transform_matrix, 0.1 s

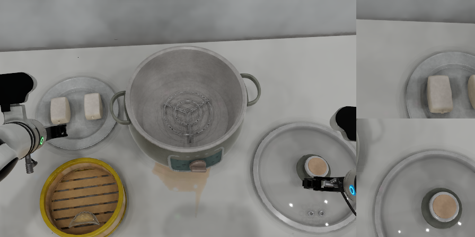R 272 -264 112, 27 -6 -96, -22 -98 0, 62. L 468 261 74, 50 0 -87, 0 -100 0, 27. Camera 112 37 796, 44 -5 -90, -12 -99 0
right matrix: 0.939 -0.217 0.267 0.272 -0.209 -0.976 -0.058 -0.264 0.273 -0.001 -0.962 0.112; gripper: 0.062
left matrix: 0.868 -0.004 0.497 0.468 -0.003 -1.000 -0.002 0.261 0.497 0.000 -0.868 0.074; gripper: 0.027

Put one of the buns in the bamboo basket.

right matrix: 0.939 -0.217 0.268 0.272 -0.209 -0.976 -0.059 -0.264 0.274 -0.001 -0.962 0.112
left matrix: 0.864 0.004 0.504 0.494 0.004 -1.000 0.001 0.262 0.504 0.001 -0.864 0.065; gripper: 0.052
